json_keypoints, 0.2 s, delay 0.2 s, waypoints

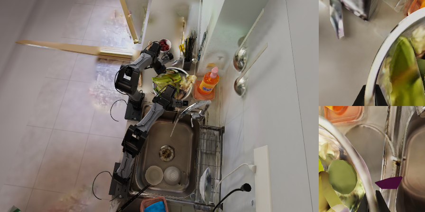R 225 264 300, 28 40 -87, 8 -92 -39, 11. L 145 476 305, 48 14 -87, 56 -81 18, 13. Camera 203 -189 1428, -5 35 -94, 99 14 0
{"right": {"points": [191.5, 216.2, 404.9, 224.1, 277.8, 306.0, 226.7, 249.6, 294.0]}, "left": {"points": [87.9, 459.5, 408.6, 154.5, 463.3, 307.6, 136.1, 489.5, 301.7]}}

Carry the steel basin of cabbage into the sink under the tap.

{"right": {"points": [179.3, 177.4, 400.5, 215.1, 229.4, 298.0, 216.3, 210.8, 290.9]}, "left": {"points": [93.5, 426.7, 405.5, 154.4, 432.3, 301.8, 144.5, 449.3, 298.8]}}
